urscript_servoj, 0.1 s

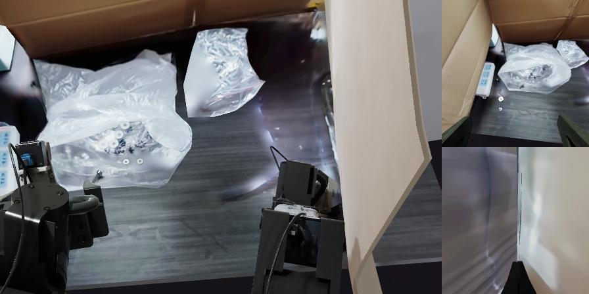R joints -20 101 38 -9 48 -26, 237 -368 18, -5 -78 -63, -1 -63 78, 2. L joints -23 53 64 -48 -20 -12, 278 93 305, 83 1 -56, 0 -100 -3, 92. Camera -93 -66 1059, 47 -8 -88, -18 -98 0
servoj([-0.3429, 1.7657, 0.6710, -0.1491, 0.8436, -0.4611]) # right
rq_move(248) # right
servoj([-0.4040, 0.9299, 1.1241, -0.8303, -0.3457, -0.2067]) # left
rq_move(0) # left

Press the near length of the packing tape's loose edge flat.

servoj([-0.3328, 1.7731, 0.6944, -0.1833, 0.7929, -0.4368]) # right
rq_move(212) # right
